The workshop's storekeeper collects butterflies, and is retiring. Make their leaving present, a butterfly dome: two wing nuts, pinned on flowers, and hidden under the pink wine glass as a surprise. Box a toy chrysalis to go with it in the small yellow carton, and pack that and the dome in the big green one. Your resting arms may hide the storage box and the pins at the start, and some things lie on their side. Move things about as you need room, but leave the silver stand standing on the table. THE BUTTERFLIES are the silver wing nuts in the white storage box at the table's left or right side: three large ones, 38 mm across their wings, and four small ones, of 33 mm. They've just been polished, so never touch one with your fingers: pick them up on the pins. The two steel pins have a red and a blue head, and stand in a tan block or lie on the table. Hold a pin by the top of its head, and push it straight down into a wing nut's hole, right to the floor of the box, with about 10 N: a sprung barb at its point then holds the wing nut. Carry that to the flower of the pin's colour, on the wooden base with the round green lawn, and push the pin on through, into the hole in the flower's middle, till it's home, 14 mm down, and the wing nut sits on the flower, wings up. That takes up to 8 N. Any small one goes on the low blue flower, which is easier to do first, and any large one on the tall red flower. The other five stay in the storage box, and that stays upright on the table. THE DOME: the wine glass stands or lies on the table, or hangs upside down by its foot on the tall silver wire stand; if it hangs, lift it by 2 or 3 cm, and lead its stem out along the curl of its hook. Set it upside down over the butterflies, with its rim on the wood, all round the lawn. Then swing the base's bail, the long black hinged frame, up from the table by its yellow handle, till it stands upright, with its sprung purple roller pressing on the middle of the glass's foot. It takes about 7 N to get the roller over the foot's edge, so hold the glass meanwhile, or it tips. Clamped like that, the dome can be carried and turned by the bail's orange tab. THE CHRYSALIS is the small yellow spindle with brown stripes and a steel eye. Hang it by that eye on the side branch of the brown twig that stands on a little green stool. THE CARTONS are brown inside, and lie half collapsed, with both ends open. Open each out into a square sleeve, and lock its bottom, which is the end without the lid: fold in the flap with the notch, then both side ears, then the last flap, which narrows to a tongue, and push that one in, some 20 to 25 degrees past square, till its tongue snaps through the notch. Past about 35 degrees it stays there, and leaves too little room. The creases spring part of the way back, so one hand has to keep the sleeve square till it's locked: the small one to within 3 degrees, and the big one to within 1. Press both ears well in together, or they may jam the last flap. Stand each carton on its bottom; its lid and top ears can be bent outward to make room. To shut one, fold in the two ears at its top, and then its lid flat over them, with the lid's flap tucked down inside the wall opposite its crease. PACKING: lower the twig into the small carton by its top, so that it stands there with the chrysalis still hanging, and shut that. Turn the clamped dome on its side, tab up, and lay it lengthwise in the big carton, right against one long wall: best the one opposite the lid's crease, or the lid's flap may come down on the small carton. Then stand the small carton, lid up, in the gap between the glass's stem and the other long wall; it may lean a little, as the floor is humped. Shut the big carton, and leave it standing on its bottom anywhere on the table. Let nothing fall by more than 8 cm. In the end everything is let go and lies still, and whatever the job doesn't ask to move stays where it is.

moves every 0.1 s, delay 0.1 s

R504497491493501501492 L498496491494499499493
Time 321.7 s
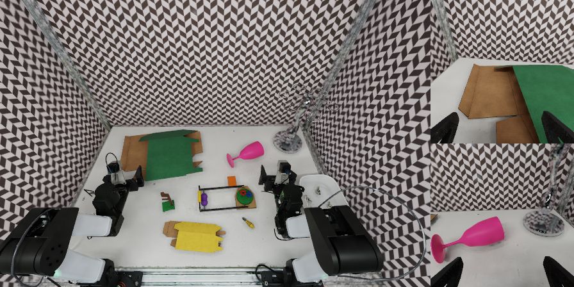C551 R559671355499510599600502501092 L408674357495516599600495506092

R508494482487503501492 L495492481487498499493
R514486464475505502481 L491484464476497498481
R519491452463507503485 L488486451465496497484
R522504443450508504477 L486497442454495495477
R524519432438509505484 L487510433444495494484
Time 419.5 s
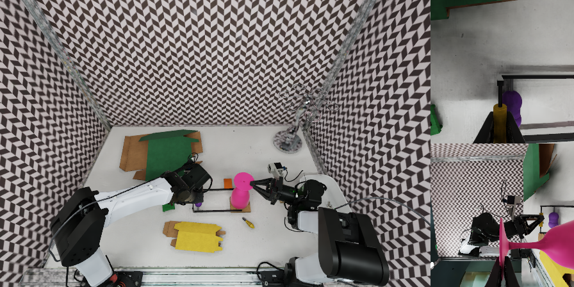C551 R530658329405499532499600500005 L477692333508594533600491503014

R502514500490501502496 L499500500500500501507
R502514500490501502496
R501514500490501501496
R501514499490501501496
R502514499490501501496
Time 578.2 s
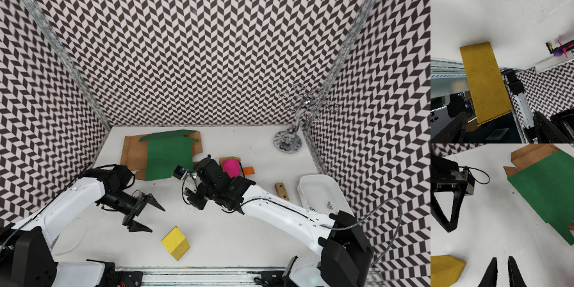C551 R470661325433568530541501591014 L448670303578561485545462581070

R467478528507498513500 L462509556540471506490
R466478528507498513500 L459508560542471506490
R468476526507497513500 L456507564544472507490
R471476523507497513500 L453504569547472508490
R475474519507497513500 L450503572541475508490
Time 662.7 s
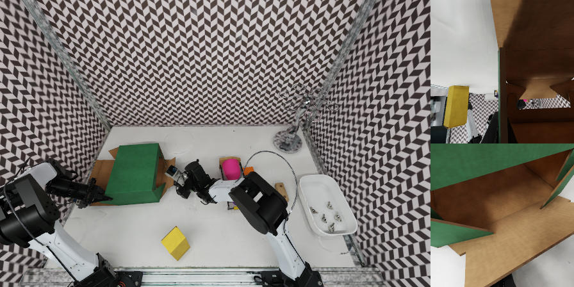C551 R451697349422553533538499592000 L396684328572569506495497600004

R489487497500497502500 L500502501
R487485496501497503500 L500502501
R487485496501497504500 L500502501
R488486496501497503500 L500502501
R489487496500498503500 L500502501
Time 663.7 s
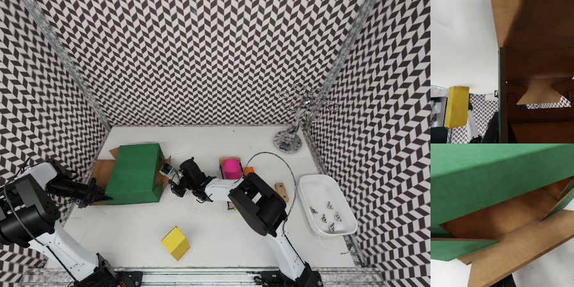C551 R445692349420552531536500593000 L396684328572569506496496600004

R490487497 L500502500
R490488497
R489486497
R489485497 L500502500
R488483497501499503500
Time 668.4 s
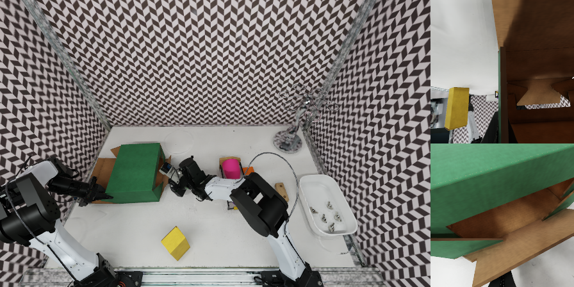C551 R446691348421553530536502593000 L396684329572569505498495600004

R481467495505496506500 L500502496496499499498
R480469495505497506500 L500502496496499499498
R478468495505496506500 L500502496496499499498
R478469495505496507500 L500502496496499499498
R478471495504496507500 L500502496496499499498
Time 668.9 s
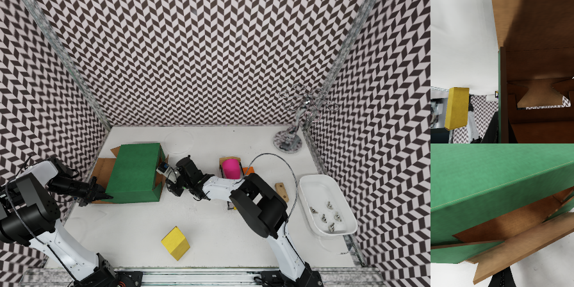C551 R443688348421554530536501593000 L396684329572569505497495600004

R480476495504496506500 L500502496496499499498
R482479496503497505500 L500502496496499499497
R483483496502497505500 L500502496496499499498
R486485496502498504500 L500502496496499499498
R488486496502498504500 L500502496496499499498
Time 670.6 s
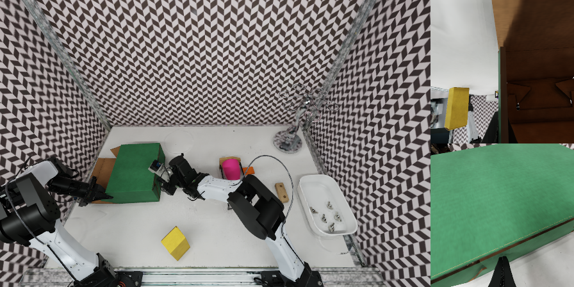C551 R437684347419550529534500594000 L396684329572569505497495600004

R495495495 L503501497495499498498
R492495492500497502500 L505500499495499497498
R492495492500497502500 L504500499495499497498
R490495490500497503500 L506499499495499496498
R489495488499496503500 L508498499495499495498
R487496486499495503500 L509498500495499495498
R485496484499495503500 L510497500495499494498
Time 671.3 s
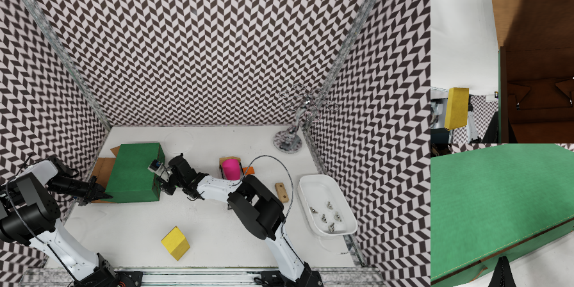C551 R437683347419550530535500594000 L395684330572570505498495600004

R484496481499494503500 L512497500495499494498
R483496479499493503500 L514496500495499493498
R483496478499493503500 L514496499495499493498
R483496478499492503500 L514496499495499493498
R484496478499492503500 L514496499495499493498
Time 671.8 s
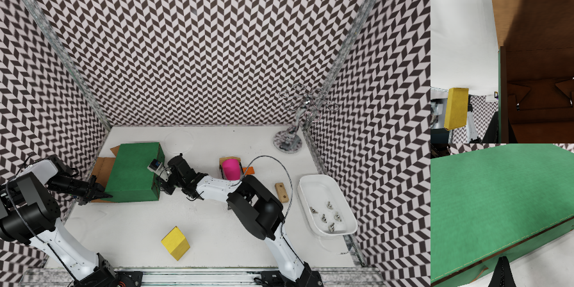C551 R436683348419549531536500593000 L395684330571570505498495600004

R484496478499492503500 L514496499495499493498
R484496478499492503500 L514496498495499493498
R484496478499492503500 L514496498495499493498
R484496478499492503500 L514496498495499493498
R484496478499492503500 L514496498495499493497
R484496478499491503500 L514496498495499493498
R484496478499491503500 L514496500493499493498
R484496478499491503500 L514496502490499493498
R484496477499491503500 L515496503488499493498
R485497477499491503500 L515496503487498492498
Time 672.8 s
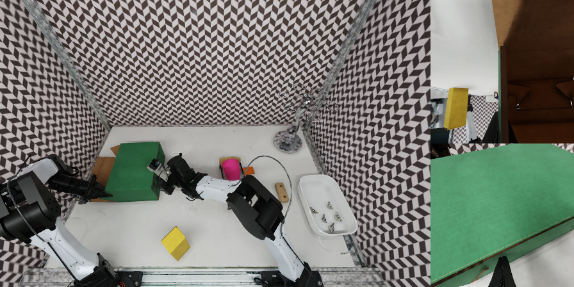C551 R436683348419549532537500593000 L395684332571570503499497600004

R485497477499491503500 L515496500488497492498
R486498477498491503500 L515496498490497492498
R486498477498491503500 L515496497491497492498
R486498477498491503500 L515496497492497492497
R486498477498491503500 L515496497492497492498
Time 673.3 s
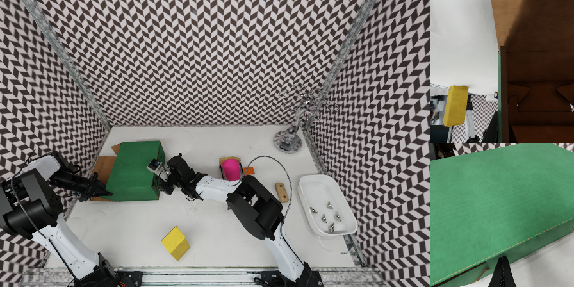C551 R436682348419549532537500593000 L395684332571570501499500600004

R486497477498491503500 L515496496492497492497
R486498477498491503500 L515496496492497492498
R486498477498491503500 L515496496492497493498
R481497473498489504500 L518495497492497491498
R477495468498488505500 L520494498493497490498
R473494464498486506500 L522492499493497489498
R469493460498484507500 L524491499494497488498
R467492457498483507500 L526490500494497487498
R467491454498482507500 L527490500494496487498
R467491453498481507500 L528489501495496486498
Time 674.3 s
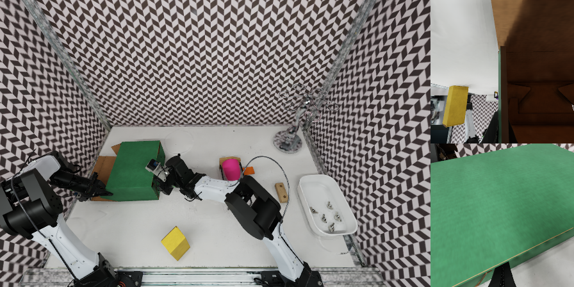C551 R433682347418548531535501594000 L395684333571570501499500600004

R471492455498482507500 L527489501495496486498
R475491461498484507500 L528489500495496486498
R473490460498483507500 L529488501495496485498
R471489458498482507500 L530487501495496485497
R469489456498481508500 L530487501496496484498
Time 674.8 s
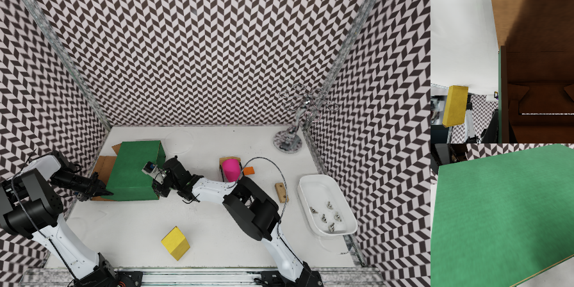C551 R431682345417547529533501594000 L395684333571570501499500600004

R469488455498481508500 L531487501496496484498
R471488455499482508500 L531487501496496484498
R472487455499482508500 L531487501495496484498
R472487456499482508500 L531487501496496484498
R472487455499482508500 L531487501496496484498
R472487455499482508500 L531487501496496484498
R472487456499482508500 L531487501496496484498
R472487455499482508500 L531487501496496484498
R472487456499482508500 L531487501496496484498
R477488462499484507500 L528488500495496485498
R482490468499486506500 L526489499495496486498
R488492474499489505500 L522491497494496488498
R495494479499491503500 L518494496494497490498
R501496485499494502500 L514496494493497492498
R507498490499496501500 L510498492493497494498
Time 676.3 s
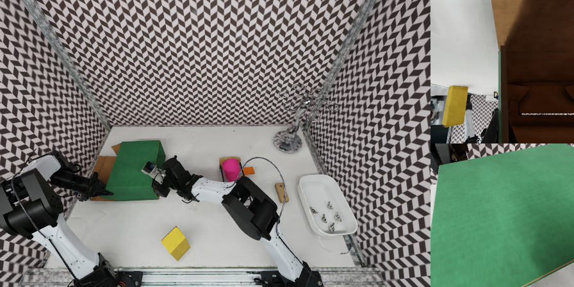C551 R430683345416547528532501595000 L395684333571570501499500600004

R514500496499499499500 L507500491492497496498
R520502501499501497500 L505501490492498497498
R527504506499503496500 L503502490492498497498
R532505512499506494500 L503502490492497498498
R541494514498506493509 L503502490492497498498
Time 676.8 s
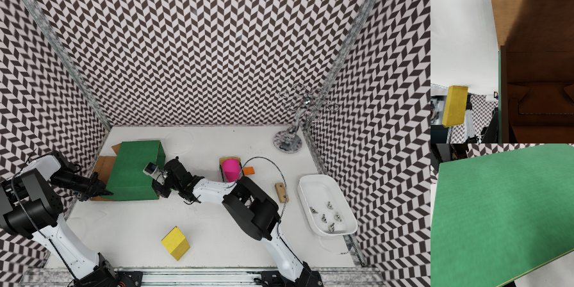C551 R432684344416547528533501594000 L395684333571570501499500600004

R548482515498506492509 L503502490492497498498
R557470511498505491515 L503502490492497498498
R561462508498503490511 L503502490492497498498
R560469505497502489514 L503502490492497498498
R557481502495501488508 L503502490492497498498
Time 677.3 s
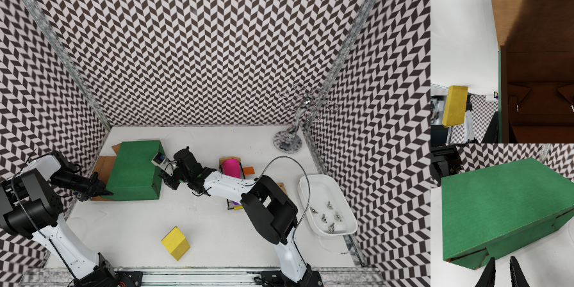C551 R445667349418547533537499593022 L395684333571570501499500600004

R548498498493501487508 L503502490492497498498
R541507496493501487500 L503502490492497498498
R532510496494501489500 L503502490492497498498
R526508497496501492500 L503502490492497498498
R522505499497501494500 L503502490492497498498
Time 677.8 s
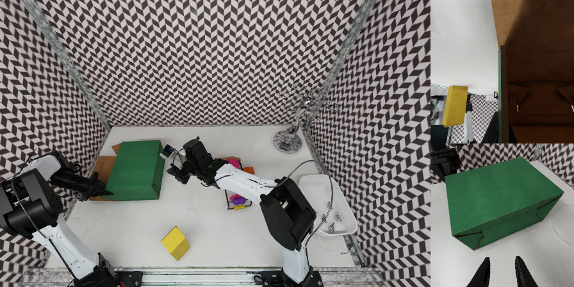C551 R453665348421554530536500593029 L395684333571570501499500600004

R521503500498502495500 L503502490492497498498
R521502501498502495500 L503502490492497498498
R521502501498502495500 L503502490492497498498
R521502501498502495500 L503502490492497498498
R521502502498502495500 L503502490492497498498
R521502502498503495500 L503502490492497498498
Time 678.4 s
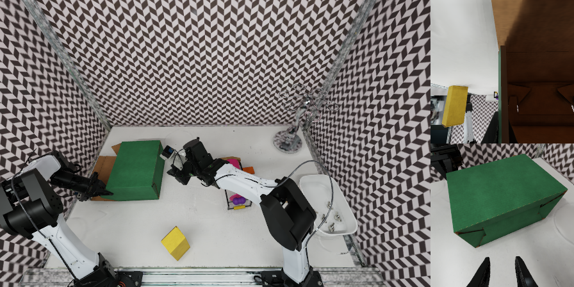C551 R453665348422555529535501594029 L395684333571570501499500600004

R521501502499503495500 L503502490492497498498
R520501502499503495500 L503502490492497498498
R520501502499503495500 L503502490492497498498
R520501502499503495500 L503502490492497498498
R521502503499503495500 L503502490492498498498
R521501503499503495500 L503502490492497498497
R519503503499503496500 L503502490492497498498
R516506501498502495500 L503502490492497498498
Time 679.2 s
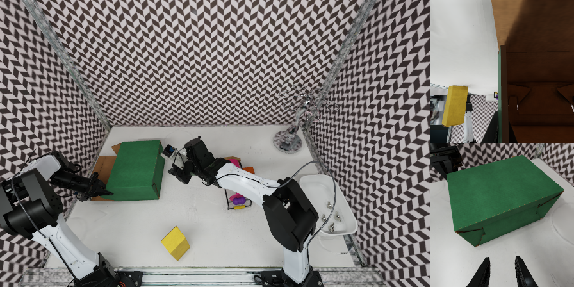C551 R455663348422554530536500593029 L395684333571570501499500600004

R515509501498502495500 L503502490492497498498
R515509501498502495500 L503502490492497498498
R514508501498502496500 L503502490492498498498
R515508501498502496500 L503502490492498498498
R514508501498502496500 L503502490492497498498
R515508501498502496500 L503502490492497498498
R514508501498502496500 L503502490492497498498
R514508501498502496500 L503502490492498498498
R533498495498502496500 L501504495497500500498
R551489489498502495500 L498505501502502502498
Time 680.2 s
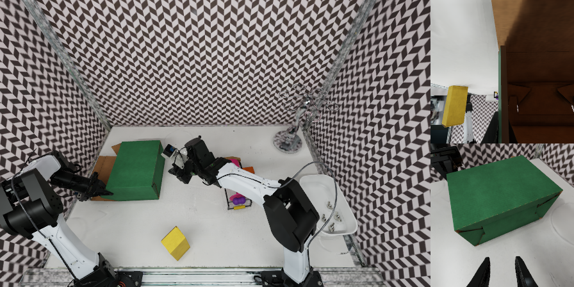C551 R456663348422555530536500593029 L395684333571570501499500600004

R567480483498502495500 L504490500502502511498
R570474480498501496500 L510474499501501520498
R567478475497499497494 L518461496500501527498
R564488470495497496494 L522453492499499531497
R562494465494494497488 L525456488497498530498
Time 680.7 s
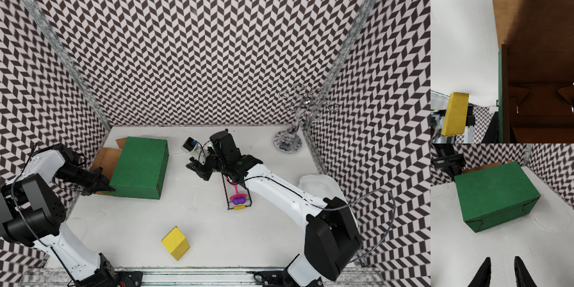C551 R479646343422551535539496592024 L401675335552585501508494600004

R560494461494493498488 L526461486495498528498
R558492459495491499489 L525466487496501526497
R556490457495491500491 L524468487496503525498
R538501466493492499493 L523472486497506523498
R521514473491493498495 L522473485498508523498
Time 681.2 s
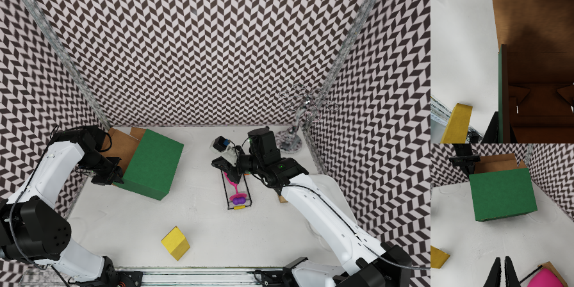C551 R500633334418546534535493594001 L414664336519598501522495597004

R508524481490495496500 L519476483500511521498
R505525487490497496500 L516479482500513520497
R506524491491499496500 L514481480502514519498
R506523492491499497500 L513482480502515519498
R506522492492499497500 L513484477504516519498
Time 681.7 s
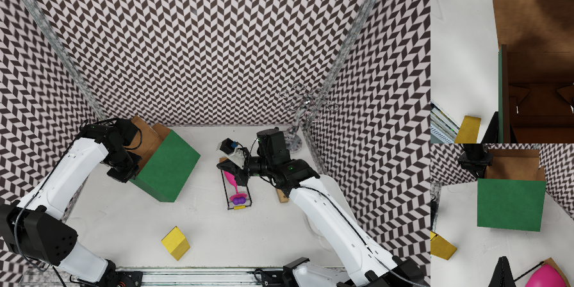C551 R500634331417546530531494595000 L426659336494600507547497588004

R506522492492499496500 L512485477505516519498
R506522493492500496500 L511487474507516519498
R506522493492500496500 L510488474510515519498
R506521494492500497500 L511491473513514519498
R506521494492500497500 L511492474515512519498
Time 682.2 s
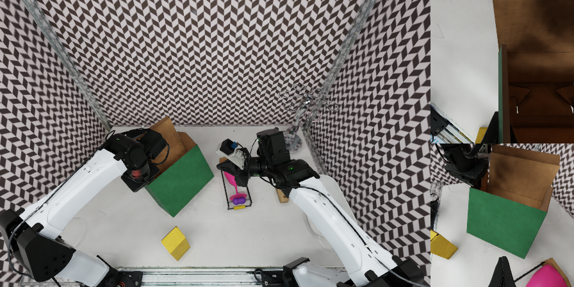C551 R500634331416547529530494595000 L437657328476594522571502570004

R506521494492500497500 L512497472518509519498
R506521494492500496500 L511500469520505519498
R506521494492500496500 L510505467522502520498
R505519494493500497500 L510509466523499519498
R504517496494500497500 L500507477516496514498
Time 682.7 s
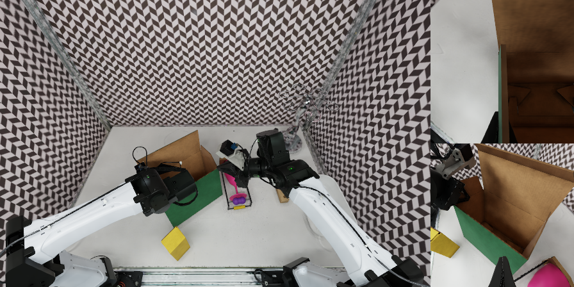C551 R501635330417548528530496595000 L450659316464578551583502556004

R504516496494500498500 L490503489509493509498
R504514496495500498500 L483499497503492505498
R504514497495500498500 L482498498501493504498
R504514497495500498500 L482498498500494505498
R504513497495500498500 L482498498500495506498
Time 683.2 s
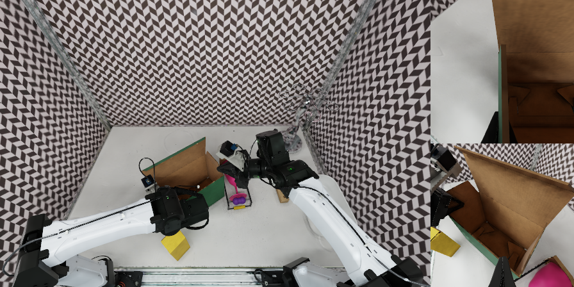C551 R501636330417548527529497596000 L452660313461572557582499557004

R504513497495500498500 L482498498500495506498
R504513497495500498500 L482498498499496506498
R504513497495500498500 L482498498499496506498
R504513497495500498500 L482498498499496506498
R504513497495501498500 L482498498499496506498
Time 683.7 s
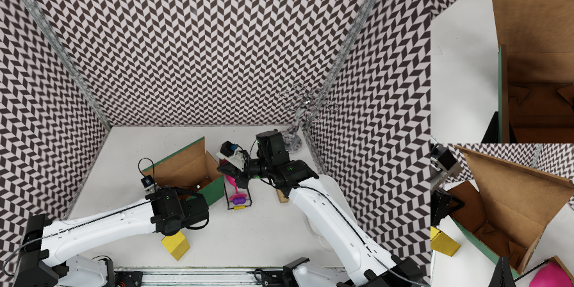C551 R501637329417549527529498596000 L452660313461572557582499558004

R503510498496501498500 L482498498499496506498
R501506499 L482498498499496506498
R501502500 L482498498499496506498
L484498497499497506498
R501502501 L488498497499498505498
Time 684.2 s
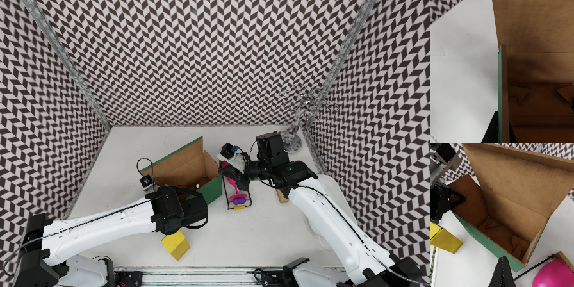C551 R501639329417550525529500596000 L450660314458571556580500560004

L492497497499499503498
L495497498
L496497498
L496497498
L496497498
L496497499
L496497499
L497497499
L497497499
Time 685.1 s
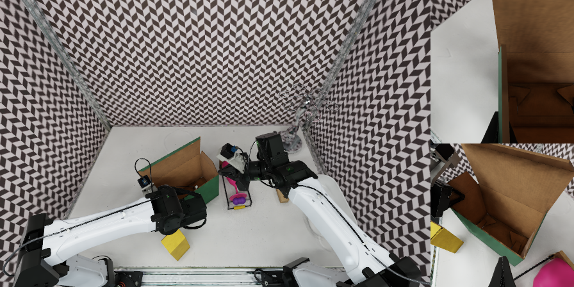C551 R502639328418551525529501596000 L448660313456571555579502561004

L496498498
L495499497500500503498
L495499496
L494500496501499503498
L495499496500500503536
L495499497500500503536
L497499497500500502524
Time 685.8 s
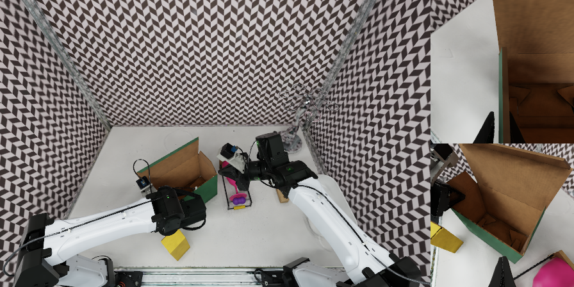C551 R502639329418551525530501595000 L447660313454569555578502562037

L497499497
L498499497
L498500497498501502500
L498500497498502502500
L498500497498502502500
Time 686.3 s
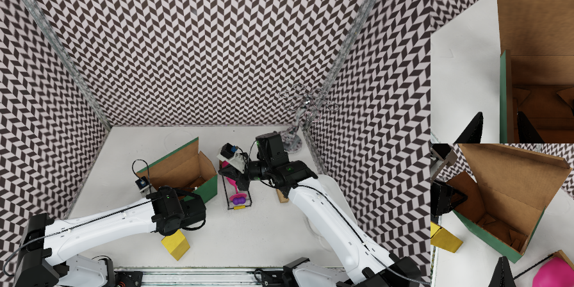C551 R502639329418551525530500595000 L447660313454569556578501563038

L508491486498508498500
L518483475498515493500
L525474466498521489500
L527470462497522486500
L515472465498523489500
L504476469500525493500
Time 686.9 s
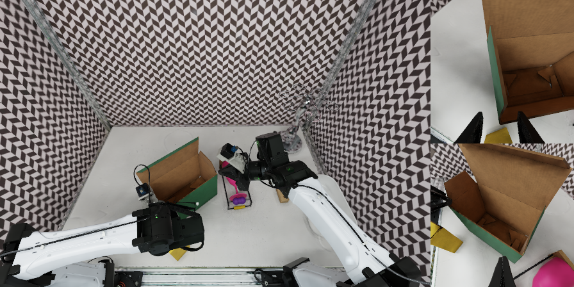C551 R502639329418551525530500595000 L455653304474571565589491546038

L485481475505527499500
L471485481511529504500
L468485493516531507500
L472482504518531507500
L479478517520531507500
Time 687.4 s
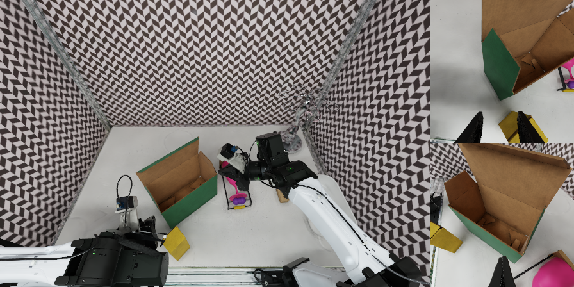C551 R502639329418551525530500595000 L447647295502565576598485510038

L486476523521532507500
L491474527522533508500
L498471527524536509500
L505470527525541511500
L508467527527548511500
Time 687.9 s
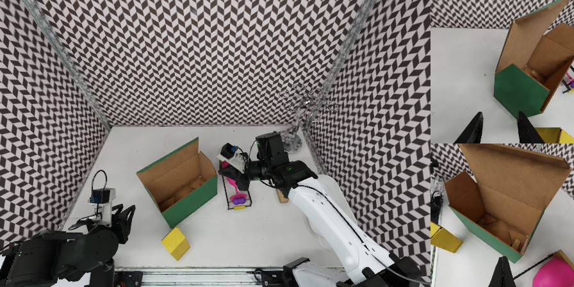C551 R502639329418551525530500595000 L433643304518551584598491485038

L512459527531557509500
L519450527536566508500
L522444527541574508500
L516439529546576507500
L513441525545568505500
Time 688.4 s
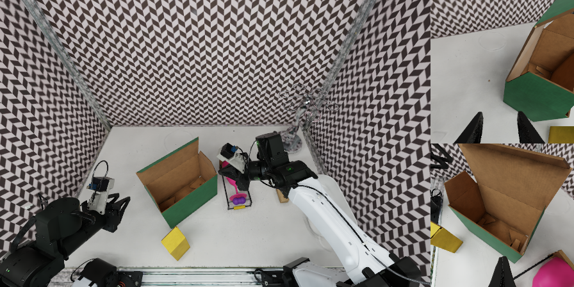C551 R502639329418551525530500595000 L428645313533553578592499462038

L511441518544560501500
L510437510544551498500
L512436502543542498500
L518443494537533499500
L525454489529527500500
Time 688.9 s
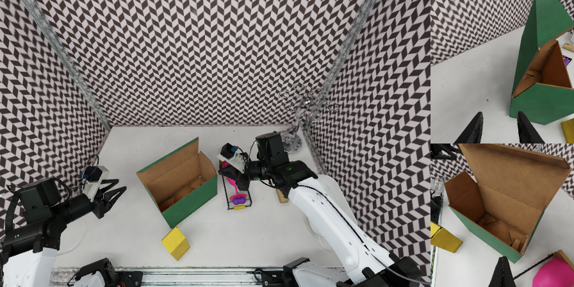C551 R502639329418551525530500595000 L425640320558540571576505436038

L521463490522519501500
L516468493519514501500
L513470495517511501500
L511472496515510501500
L510474496514509500500
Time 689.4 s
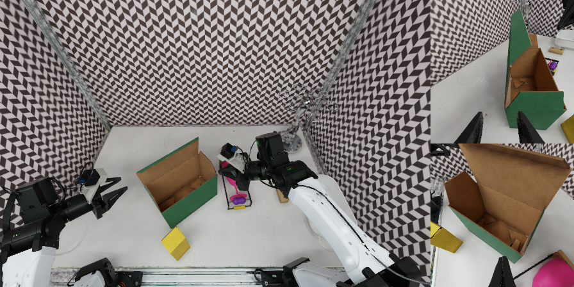C551 R502639329418551525530500595000 L428636318566533568568513428038

L510475496513509500500
L510475496513509500500
L510475496513509500500
L510475496513509500500
L510476496513509501500
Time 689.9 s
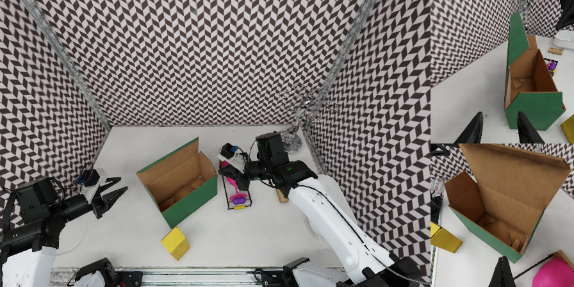C551 R502639329418551525530500595000 L429636318567532567567513427038

L510476496513509501500
L510476497513508501500
L510476497512508500500
L509476497512508500500
L509476497512508500500
L509476497512508500500
L509476496512508500500
L509476497512508500500
L509476496512508500500
L512480500511508499500
L514483502511508499500
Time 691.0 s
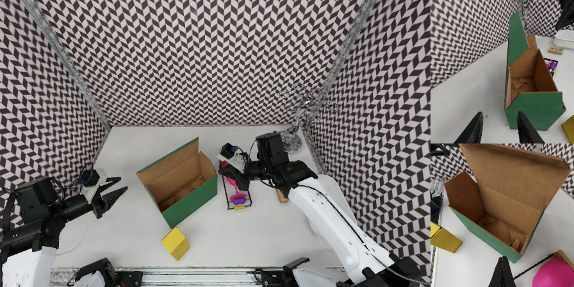C551 R502639329418551525530500595000 L429636318567532567567514427038

L515486504510508499500
L511489503509506499500
L509489504509505499500
L509489505509505499500
L510490505509505499500
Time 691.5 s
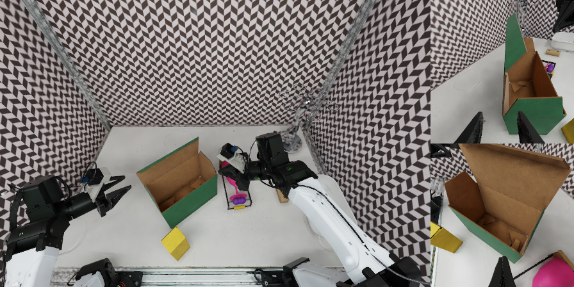C551 R502639329418551525530500595000 L432636320569530566565513425038

L510491505508505499500
L509491505508505499500
L508488503508505499500
L507487502509505500500
L506486501509505500500
